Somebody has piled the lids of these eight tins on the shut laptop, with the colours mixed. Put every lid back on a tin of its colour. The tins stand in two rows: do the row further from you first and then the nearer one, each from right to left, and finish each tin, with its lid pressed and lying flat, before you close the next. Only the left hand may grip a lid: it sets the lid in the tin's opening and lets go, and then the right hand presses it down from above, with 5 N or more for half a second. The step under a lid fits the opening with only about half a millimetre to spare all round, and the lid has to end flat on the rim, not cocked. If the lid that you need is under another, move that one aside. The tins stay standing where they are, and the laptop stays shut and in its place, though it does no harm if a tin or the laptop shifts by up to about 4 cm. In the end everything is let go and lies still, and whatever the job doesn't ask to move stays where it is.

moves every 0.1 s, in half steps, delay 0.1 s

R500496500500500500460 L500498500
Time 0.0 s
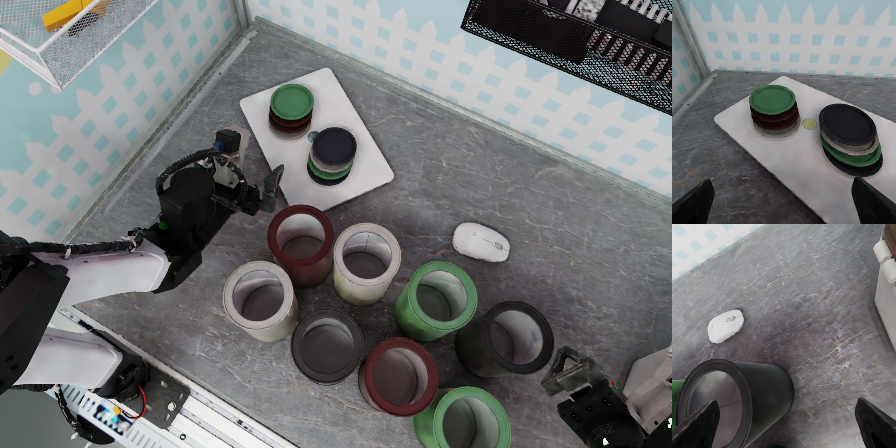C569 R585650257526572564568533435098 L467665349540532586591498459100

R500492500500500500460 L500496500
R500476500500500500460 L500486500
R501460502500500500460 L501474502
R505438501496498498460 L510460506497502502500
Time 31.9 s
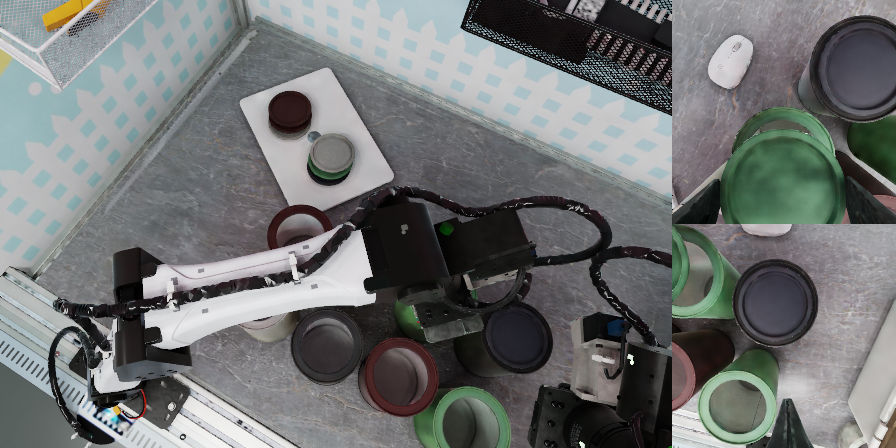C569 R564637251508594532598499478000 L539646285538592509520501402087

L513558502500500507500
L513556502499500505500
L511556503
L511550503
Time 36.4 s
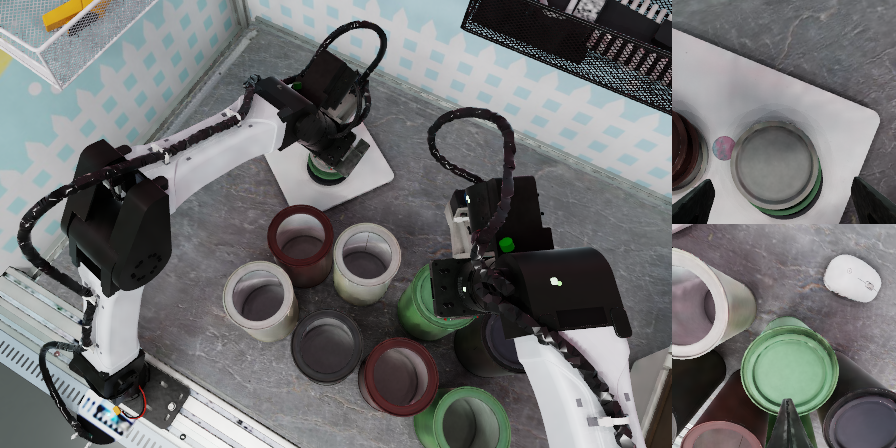C569 R540644286499597523600499507000 L502672360529589536576501435099

L500506504
hold
L497504499
L496504498
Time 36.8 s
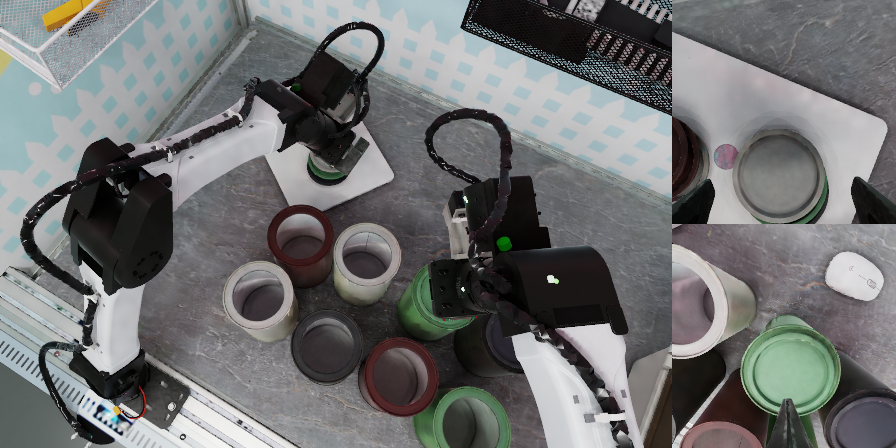C569 R540644286499597522600499507000 L503673361530587538576501435099

L495506496
L495504496
L496498498
L498494501
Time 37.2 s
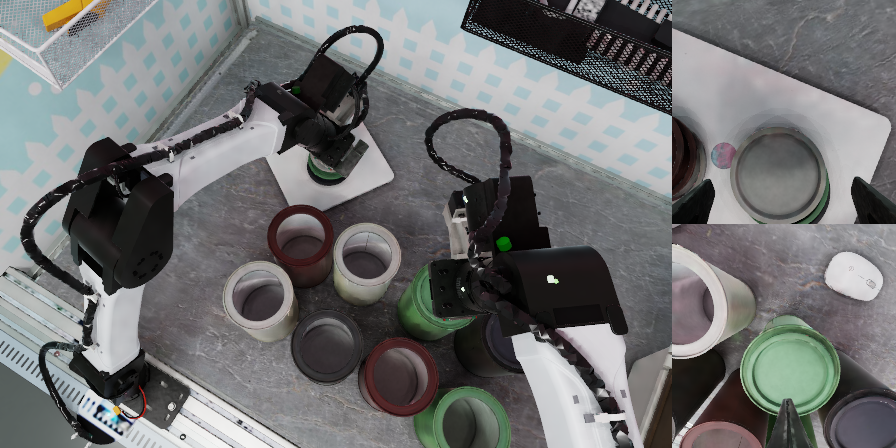C569 R540644286499597522600499507000 L502675361530588537576501435099

L498492501
L498492501
L500492500
L500492500
L502492499
L500492500
L500492500
R501510502 L500492500
R503520501 L500494500
R504534502 L498496504
R505548501 L497500506
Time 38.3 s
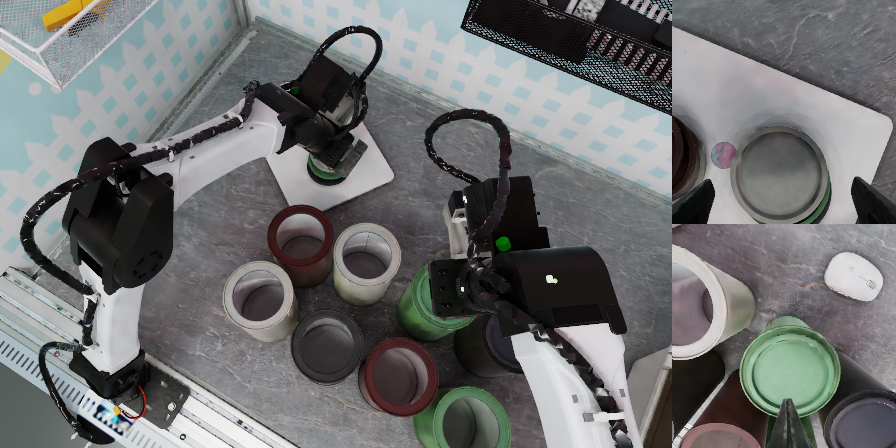C569 R540646286499598522600499507000 L502675361530588537576501435099

R506544503 L497504506
R506534506505502501500 L497510506
R505522504505502501500 L499516503
R504518500504502502500 L501520502
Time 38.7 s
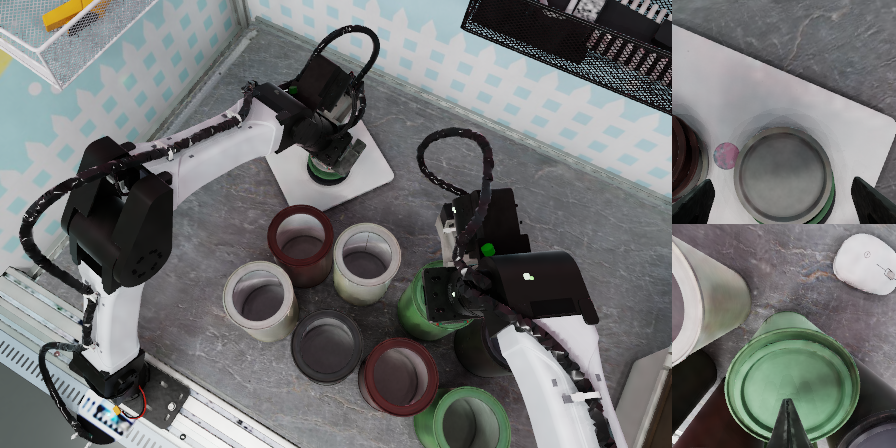C569 R540654285500598519600499508000 L501675362530588537577501436099

R505530485492502502500 L502522503
R507546473482502501500 L502524503
R506560459472502500500 L502524503
R507576448465502499500 L502524503
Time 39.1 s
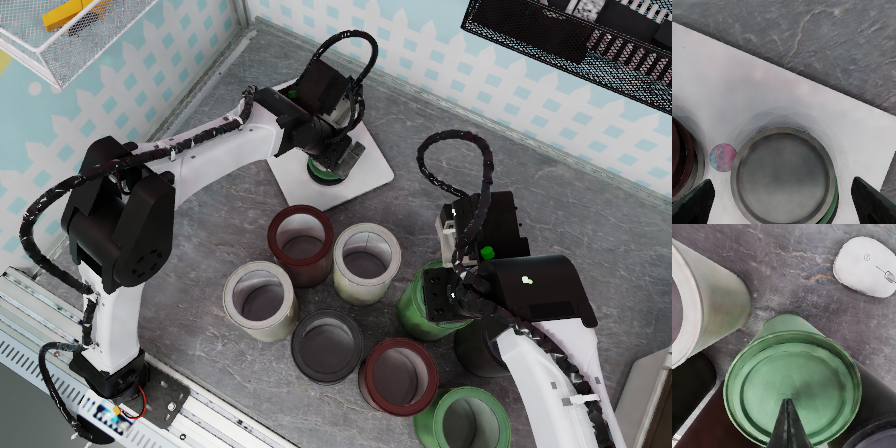C569 R540654285499598520600499508000 L501677362531587538577501436099

R508574449465502499500 L502522503
R509574451467502498500 L502522503
R507572452467502498500 L500524500
R507572452467502498500 L500524500
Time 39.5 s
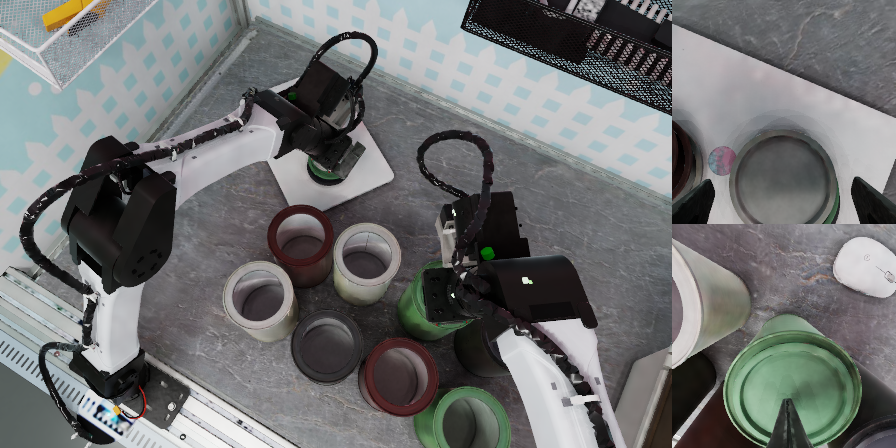C569 R540654285499598520600499508000 L501678362531587539577501436099

R507572452467502498500 L500524500
R509572451467502498500 L500520500
R508556465475502501500 L500520500
R506540478485502502500 L500522500
R506524490494502501500 L499520498
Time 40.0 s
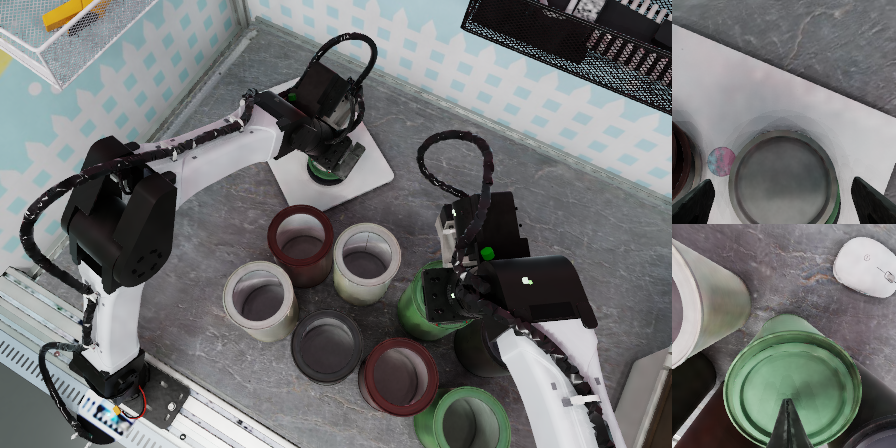C569 R540654285499598520600499508000 L502678362531587539577501436099

R503510498501502502500 L499520498
R505510497 L499516498
R502512496 L499508498
R502512496
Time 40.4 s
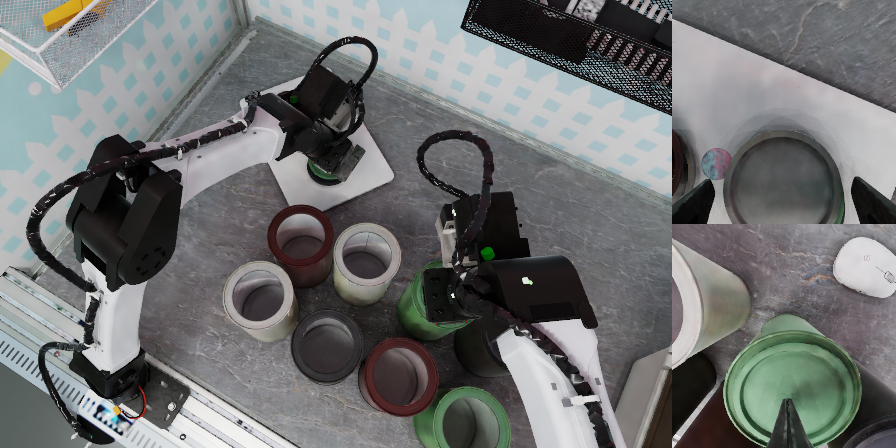C569 R540654285499598520600499508000 L501681362530588538577501436099

R502512496
R505512497
R505512497
R502512496
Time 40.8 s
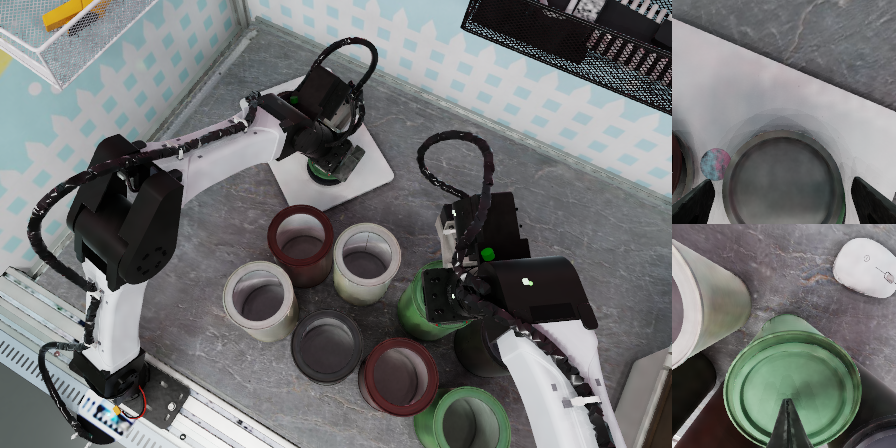C569 R540654285499598521600499508000 L501681362530588538577501436099

R502512496
R502512496
R502512496
R502512496
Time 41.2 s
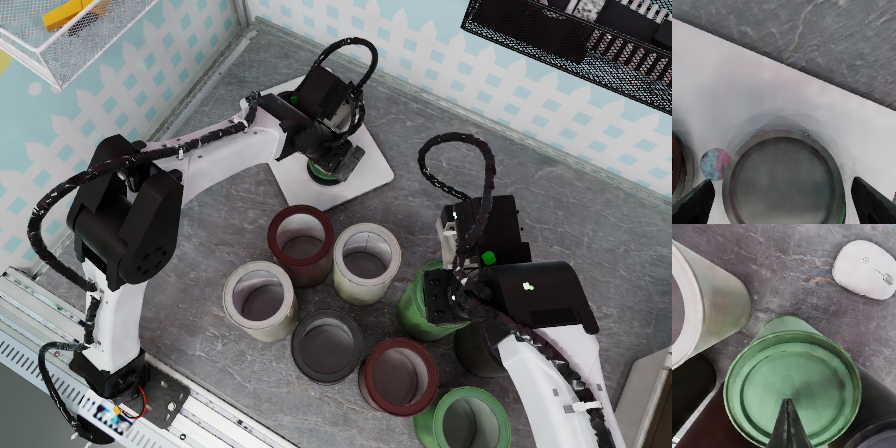C569 R540654285499598522600499508000 L501681362530588537577501436099

R502510496
R502512496
R503498501498500501500 L500498500500500500495
R502486503501500502500 L500498500500500500495
R502482503 L500498500500500500494
R502480503 L500498500500500500494
R502462503 L500496500500500500494
